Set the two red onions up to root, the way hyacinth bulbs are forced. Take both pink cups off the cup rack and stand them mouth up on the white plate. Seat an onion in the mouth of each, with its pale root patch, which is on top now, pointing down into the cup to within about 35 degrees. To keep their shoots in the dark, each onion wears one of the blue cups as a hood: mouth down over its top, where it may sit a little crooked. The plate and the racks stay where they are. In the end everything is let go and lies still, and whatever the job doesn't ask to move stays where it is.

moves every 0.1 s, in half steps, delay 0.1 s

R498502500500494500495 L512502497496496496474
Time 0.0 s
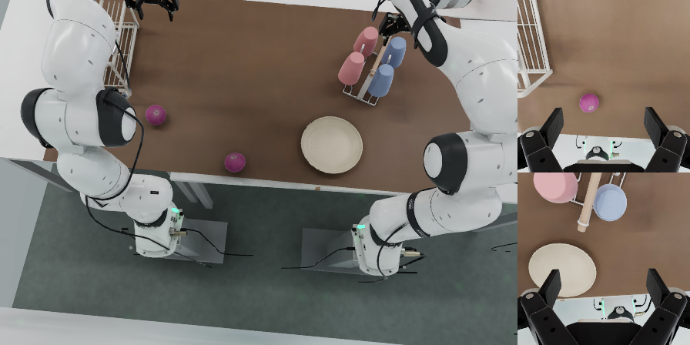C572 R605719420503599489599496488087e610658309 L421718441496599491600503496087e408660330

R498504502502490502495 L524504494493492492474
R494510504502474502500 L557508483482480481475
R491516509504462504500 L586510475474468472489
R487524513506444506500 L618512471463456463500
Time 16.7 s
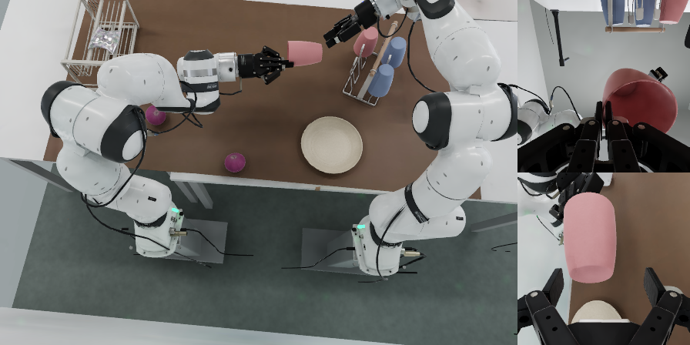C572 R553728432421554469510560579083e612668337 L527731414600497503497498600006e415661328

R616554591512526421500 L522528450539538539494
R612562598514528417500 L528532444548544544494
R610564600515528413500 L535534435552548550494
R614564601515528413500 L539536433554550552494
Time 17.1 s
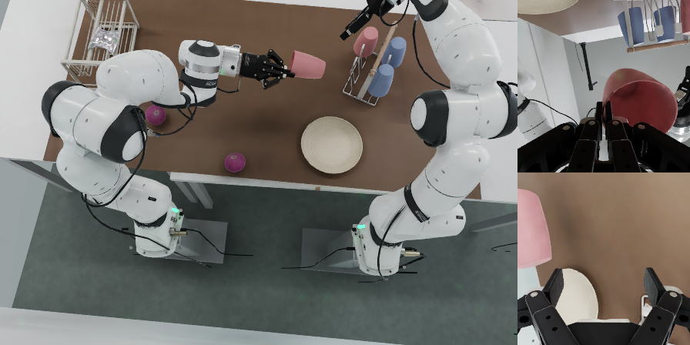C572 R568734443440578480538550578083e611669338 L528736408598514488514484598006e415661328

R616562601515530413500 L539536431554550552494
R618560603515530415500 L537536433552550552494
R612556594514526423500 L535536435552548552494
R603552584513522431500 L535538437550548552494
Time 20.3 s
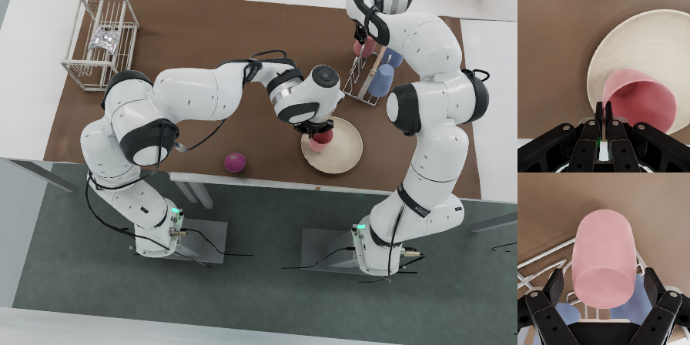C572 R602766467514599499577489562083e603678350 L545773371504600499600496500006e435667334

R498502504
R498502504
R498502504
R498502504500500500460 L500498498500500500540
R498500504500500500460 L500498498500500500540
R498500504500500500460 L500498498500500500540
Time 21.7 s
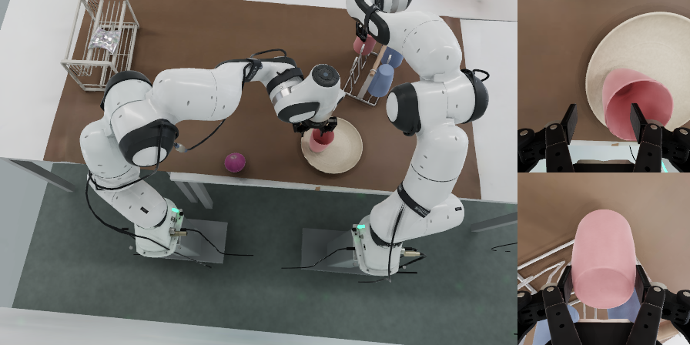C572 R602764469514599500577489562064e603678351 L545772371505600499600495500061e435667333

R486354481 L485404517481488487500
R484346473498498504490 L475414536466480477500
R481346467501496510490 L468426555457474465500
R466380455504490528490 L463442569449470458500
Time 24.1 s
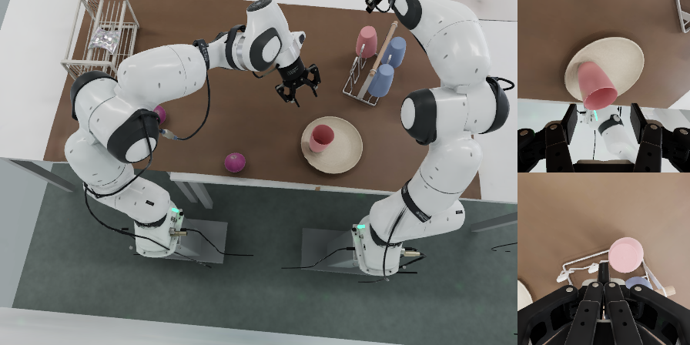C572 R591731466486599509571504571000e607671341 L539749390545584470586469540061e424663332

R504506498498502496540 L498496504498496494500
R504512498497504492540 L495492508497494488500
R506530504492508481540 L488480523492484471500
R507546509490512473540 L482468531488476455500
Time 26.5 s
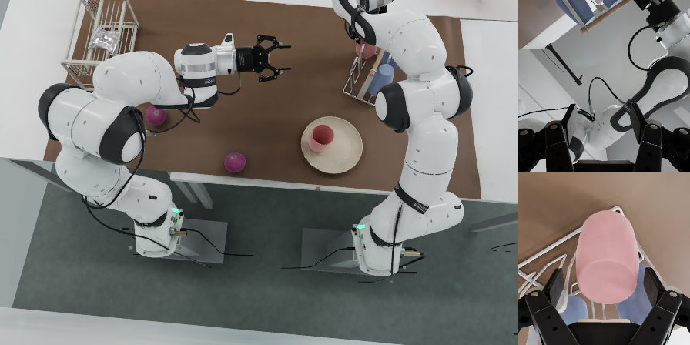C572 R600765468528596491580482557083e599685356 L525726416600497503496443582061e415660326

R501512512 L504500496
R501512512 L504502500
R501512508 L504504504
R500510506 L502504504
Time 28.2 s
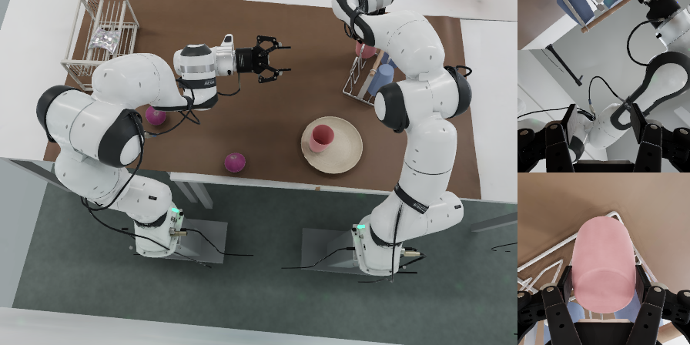C572 R601767469529596493580480557065e598685356 L526726415600498504496443582061e414660325

R500496500498500500460
R500496500498500500460
R500488500498500504490
R500480498498500506490
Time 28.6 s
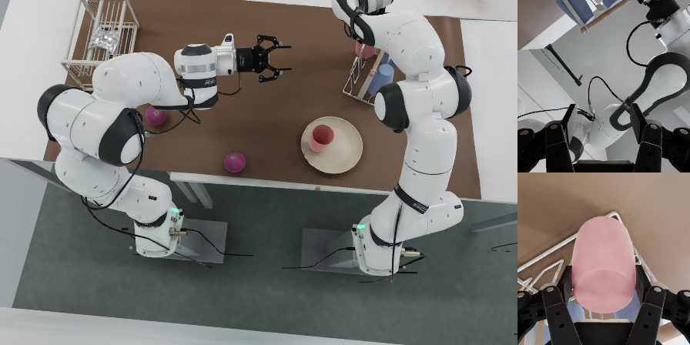C572 R601766469529596493580480557065e598685356 L526726416600498504496443582061e415660326

R498454498497500512490
R498430496496500520490
R496400494496498530490
R492380495495498537490
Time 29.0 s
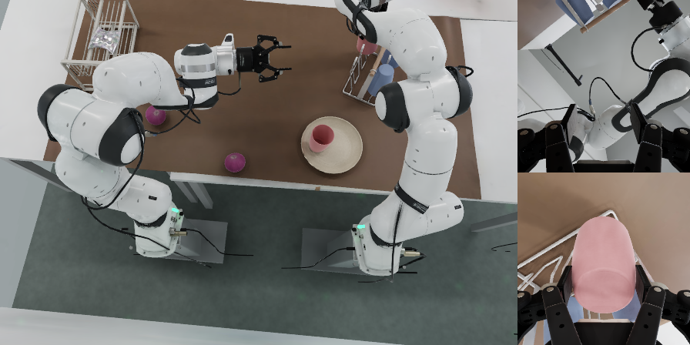C572 R601762470527596493580481557065e599685356 L526726416600498504496443582061e415660326

R489366491497498538490
R483360489497498536490
R468374476501492542490
R453390466504488546490
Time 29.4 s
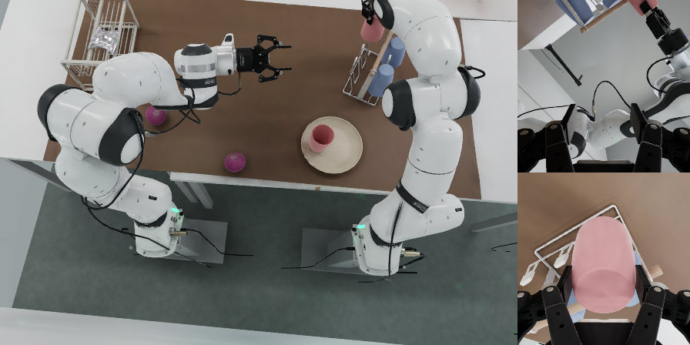C572 R602742470511599493582495557065e603683356 L526726416600498504496443582061e415660326

R433422443511484559490
R419444418514480571490
R410462397518478581490
R408476379519476585490
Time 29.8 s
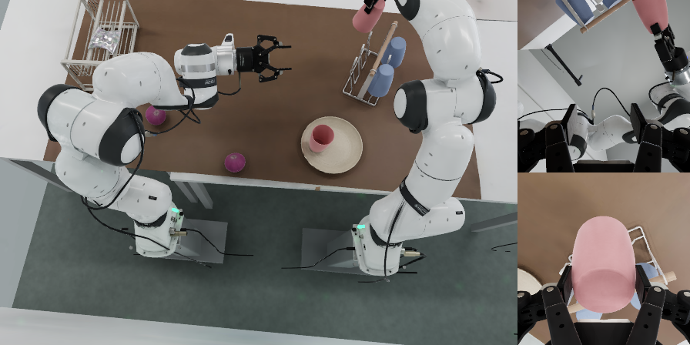C572 R593729467483598499576514563065e608677349 L526726416600498504496443582061e415660326

R407482367521478587490
R405488365523478586490
R405490369525480584490
R408490373525482584490
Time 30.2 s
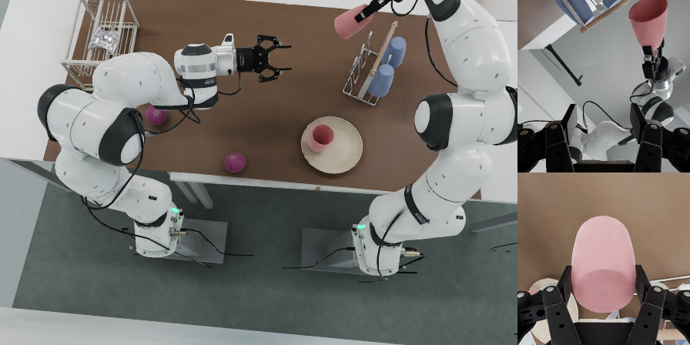C572 R579725453441581501554538575065e612666333 L526726416600498504496443582061e415660326

R408488379525484582490
R410484381525486584490
R413480384522486580490
R415478390520486579490
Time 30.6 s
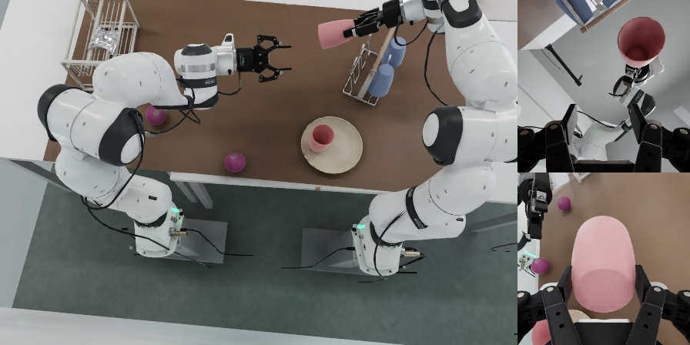C572 R566724440415552501529546584065e613661323 L526726416600498504496443582061e415660326

R419476408517490565490
R422476424514492555490
R424478446511498537490
R425480462508500525490
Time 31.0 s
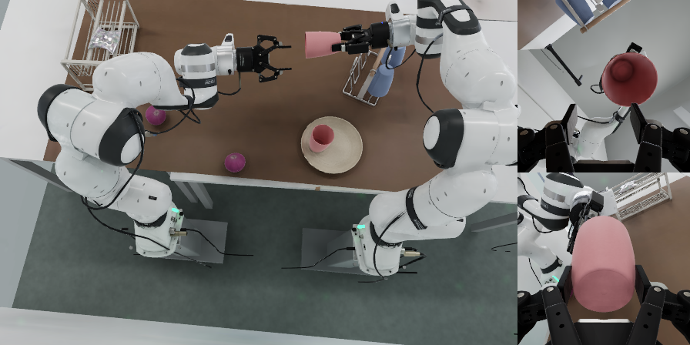C572 R553723426402518495503544590065e613661322 L526726416600498504496443582061e415660326

R432482473503502516490
R438484481503504510490
R455486489503506508490
R467490493502508506490
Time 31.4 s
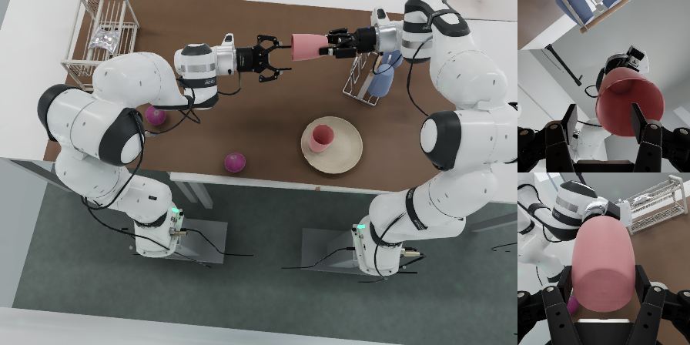C572 R542721423401511492497542591065e611661322 L526726416600498504496443582061e415660326

R484492495500510504490
R492494497500510504490
R496494496500510504490
R496494494500510504490
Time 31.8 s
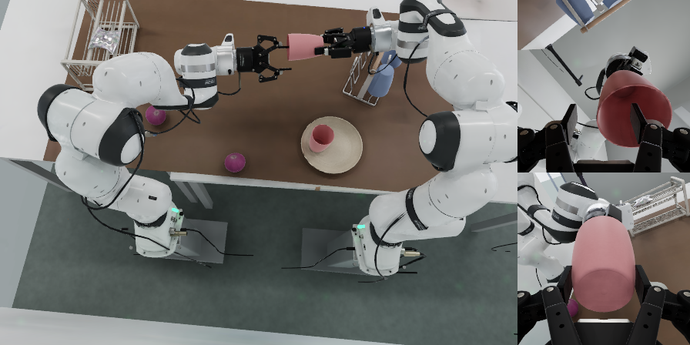C572 R540721423401510492497542591065e610661321 L526726416600498504496443582061e415660326

R496494494500510504490
R496494494500510504490
R497496490502508502490
R499496490
R501494492
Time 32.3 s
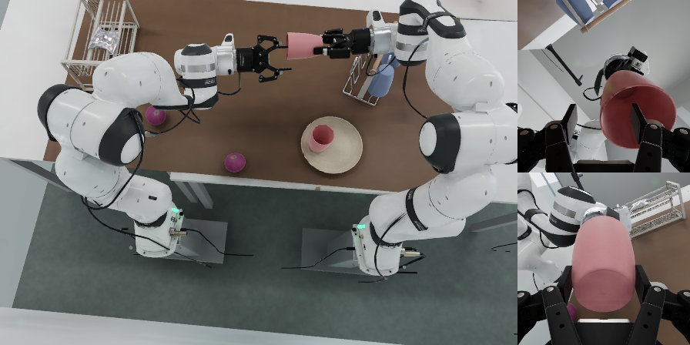C572 R539721423401509495499542591065e610660320 L526726416600498504496443582061e415660326

R502494498
R502498502
R502500504
R502502506
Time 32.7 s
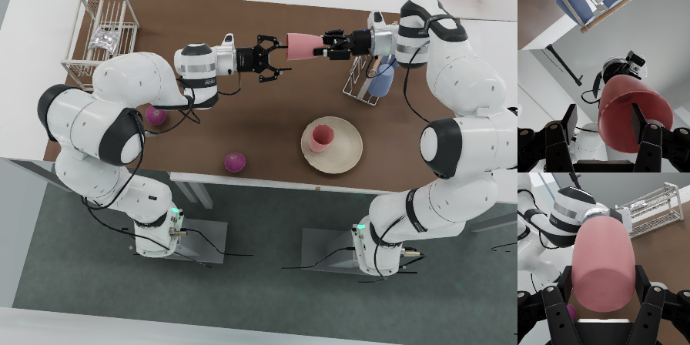C572 R539720422401509496501541591065e610660317 L526726416600498504496443582061e415660326

R500502504
R500502504
R498502504
R498502504
R498502504
R500502504
R500502504 L502498498500500498460
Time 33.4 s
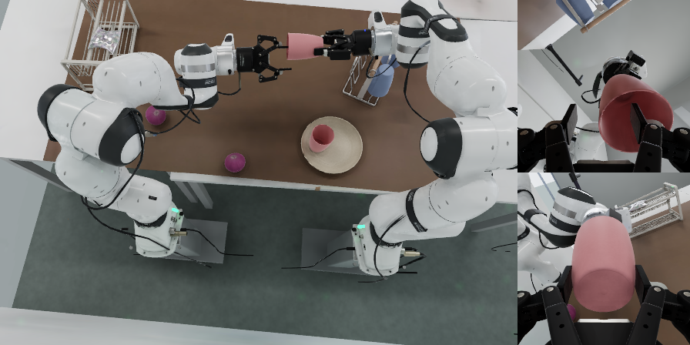C572 R539720422401509497501541591065e610660317 L526726416600498504496443582061e415660326

R500502504 L504498496500500496460
R500502504 L506498496502500494460
L508496493501500492460
L509496493501500490468
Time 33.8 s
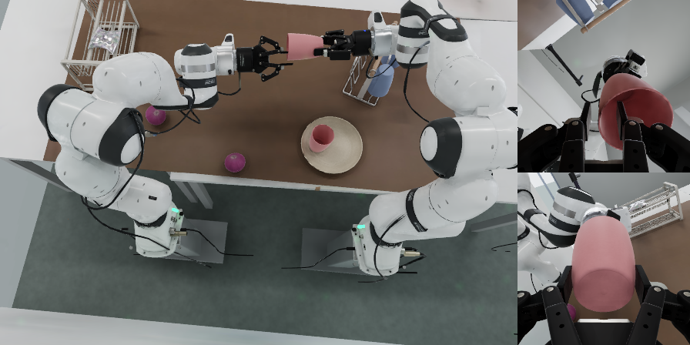C572 R539720422401509496501541591065e610660318 L526726416600498503496442582026e415660326

R500496502 L509494493499498488479
R500496502 L508496497499498488488
L508494499497498488493
L508494499497498490493
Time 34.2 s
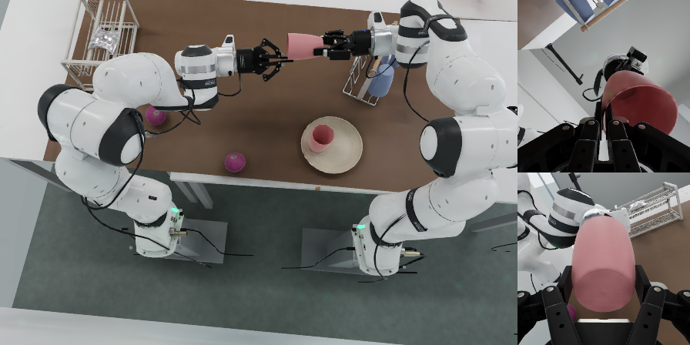C572 R539721422400509496501542591065e610660318 L526726415600497503496441581006e415660326

L508496499497498490493
L508496499497498490493
L508498499497500492493
L508498497496500494493
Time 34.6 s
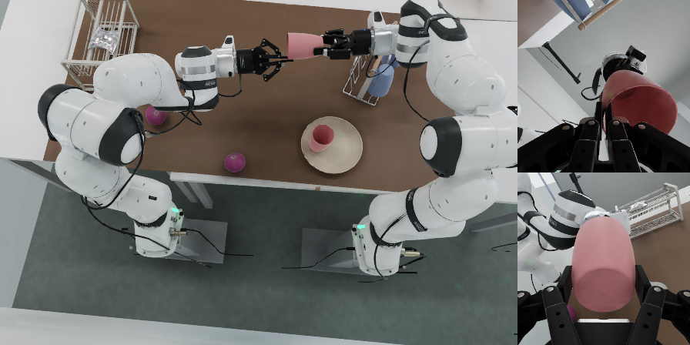C572 R539720422400509496500541591065e610660318 L526726415600494504493441581006e415660326

L508498497
L506498498
L506496498
L504496498
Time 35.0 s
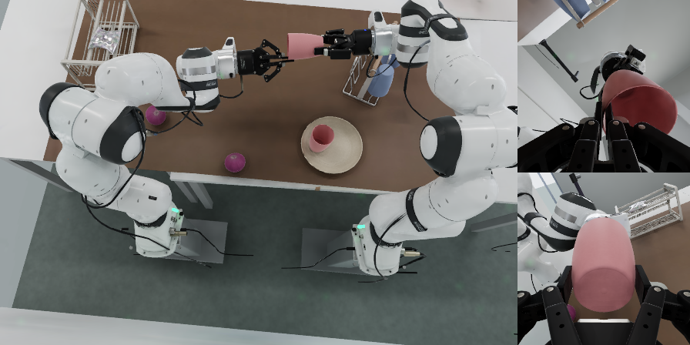C572 R540720423400509496500541591065e610660318 L527726415600492504492442581006e415660327

L504496498
L504498498
R498502498 L504498498
R498502498 L504498498
R498502498 L504498498
R498502498 L504498498
R498502498 L504498498
R498502498 L504498498
R496502498 L504498498
R496502498
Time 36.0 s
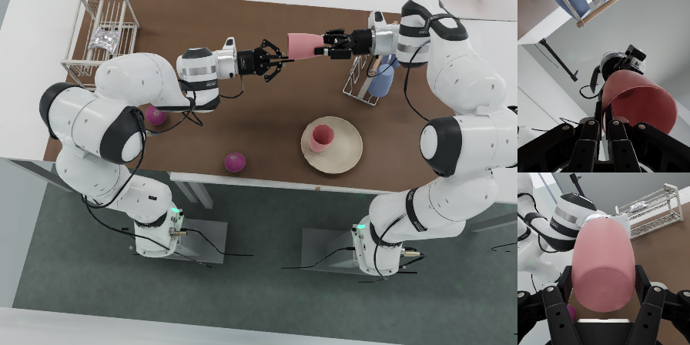C572 R540720423400509496500541591065e610660318 L527726415600492504492443582006e415660327

R498502498500498500518
R498502498500498500518
R498502498500498500518
R500502500498500500511 L498500504
